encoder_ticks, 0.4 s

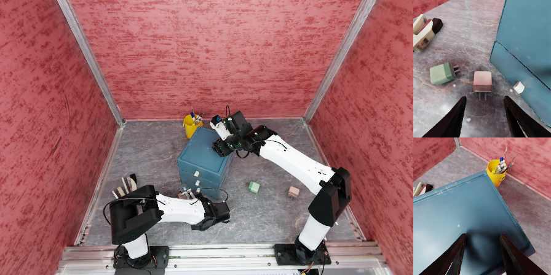R joints 40 100 95 -44 -1 0, 365 -3 235, 50 41 -76, 64 -77 1, 54. L joints -69 97 47 -48 -49 -104, 199 134 54, 68 35 -65, 50 -87 5, 60. Camera -141 57 880, 65 -1 -76, -2 -100 0
2498,3189,3133,1544,2038,2047,54,1260,3151,2587,1499,1491,859,60

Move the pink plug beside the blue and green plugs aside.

2498,3208,3124,1510,2040,2051,54,1258,3151,2590,1467,1487,855,61
